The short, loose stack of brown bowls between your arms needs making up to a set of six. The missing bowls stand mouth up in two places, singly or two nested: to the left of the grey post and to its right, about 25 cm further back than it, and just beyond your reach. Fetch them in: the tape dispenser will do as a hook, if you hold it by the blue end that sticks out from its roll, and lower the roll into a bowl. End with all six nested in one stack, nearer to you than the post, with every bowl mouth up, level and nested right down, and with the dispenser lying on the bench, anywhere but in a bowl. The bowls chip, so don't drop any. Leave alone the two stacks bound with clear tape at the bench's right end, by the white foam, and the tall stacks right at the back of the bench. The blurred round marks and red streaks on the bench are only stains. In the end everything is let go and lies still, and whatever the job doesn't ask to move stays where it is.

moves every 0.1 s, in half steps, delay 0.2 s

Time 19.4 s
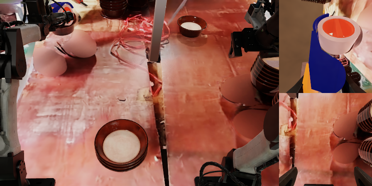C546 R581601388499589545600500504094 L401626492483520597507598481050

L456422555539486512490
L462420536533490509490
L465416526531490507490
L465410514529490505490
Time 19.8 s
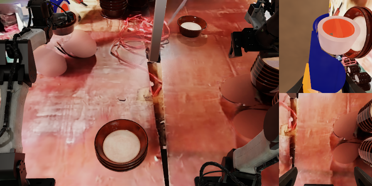C546 R581601388499589545600500504094 L398631503479512597502599488050

L467404508529490505490
L466402500529490505490
L468398497529490505490
L467396495529490505490
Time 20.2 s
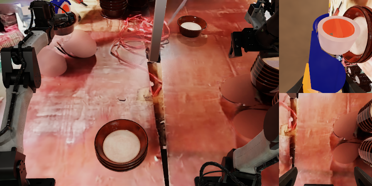C546 R581601388499589545600500504094 L398633506479513597502599487050

L467394495531490505490
L467394495531490505490
L469398495531492505490
L476412497526494503490
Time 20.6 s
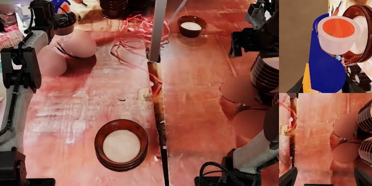C546 R581601388499589545600500504094 L397631505478512597501599488050

L488434497522496502490
L500452498516498502490
L510472499510502501490
L512486501
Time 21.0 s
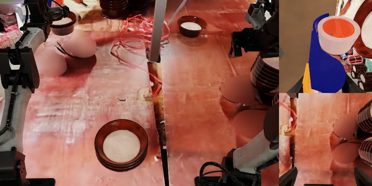C546 R581601388499589545600500504094 L392622505474502596500600498050

L510492501
L510498501
L506498499
L506498499
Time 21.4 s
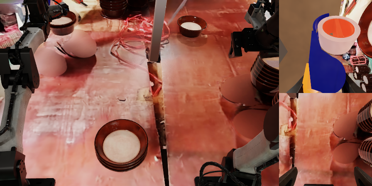C546 R581601388499589545600500504094 L392620505473500596500600500050

L504498500
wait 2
L502504500
L502510500
L504528502
L504544502
L506560503
L509572505500502500490
L509580505
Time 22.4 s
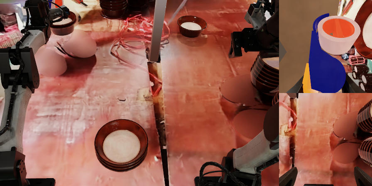C546 R581601388499589545600500504094 L392627505473502596500600498050

L507600505498502500490
L507620507494502499490
L507636507488502499490
L509630507486502499490
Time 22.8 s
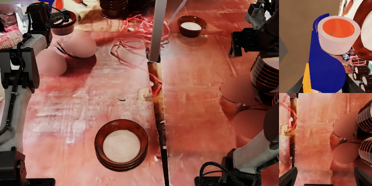C546 R581601388499589545600500504094 L392629505473497596499600503050

L509612505488502499490
L510584497490502499490
L511564489492502499490
L517554470492504499490
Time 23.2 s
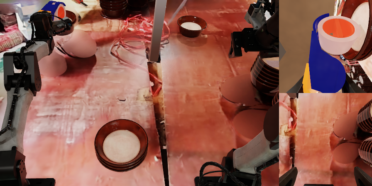C546 R581601388499589545600500504094 L392640506473501596500600499050

L523524453492504499490
L529520435486506499490
L534520424484506500490
L541522413486508499490
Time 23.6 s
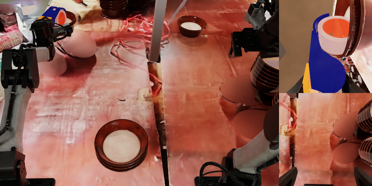C546 R581601388499589545600500504094 L393644497474502596500600498050

L544522407486508499490
L548522402486510499490
L550522402486510499490
L550522402486512499490
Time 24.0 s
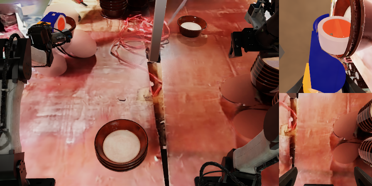C546 R581601388499589545600500504094 L396643484475504597500600496050

L550524400486512499490
L550524400486512499490
L550524400484512500490
L550524400484512500490
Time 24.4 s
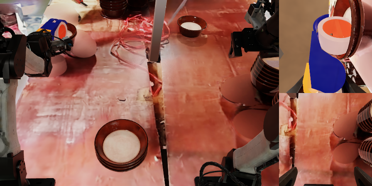C546 R581601388499589545600500504094 L401643467477506597500600493050

L550522398484514500490
L550524398486514499490
L547528396484514500490
L548528400484512502490
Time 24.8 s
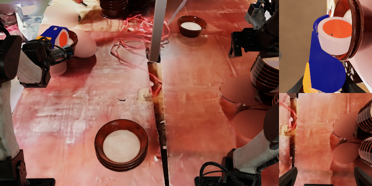C546 R581601388499589545600500504094 L406642451480509598500600491050

L548528400484512502490
L543530415484512502490
L536532426484510502490
L527532447486508501490
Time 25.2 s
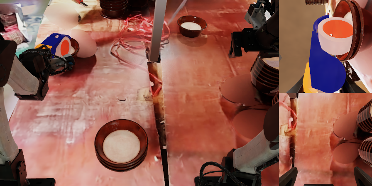C546 R581601388499589545600500504094 L411640436484511598500599489050

L522534459486506501490
L517528474486506501490
L514526484486504501490
L511512491484504502490
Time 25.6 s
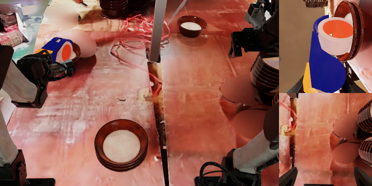C546 R581601388499589545600500504094 L413640430485511598499599489050

L510500497484504502490
L508478501482502502490
L507462507484502500490
L507448513484502502490
